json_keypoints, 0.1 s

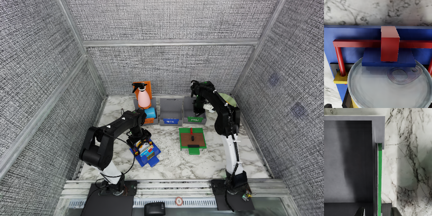R 434 -181 114, -2 -2 -100, -100 9 1, 25. L 230 195 75, -14 -11 -98, 62 -78 0, 93. Camera -156 56 856, 66 1 -75, -1 -100 -2
{"right": {"points": [435.5, -179.5, 234.4, 455.8, -183.4, 114.1, 411.4, -179.2, 114.7]}, "left": {"points": [246.6, 209.0, 193.4, 265.4, 151.3, 75.5, 195.0, 239.3, 75.1]}}

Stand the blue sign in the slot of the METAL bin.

{"right": {"points": [435.6, -179.4, 234.4, 456.1, -183.5, 114.1, 410.9, -179.2, 114.8]}, "left": {"points": [247.2, 203.2, 180.5, 266.6, 145.3, 62.7, 195.7, 233.5, 62.0]}}
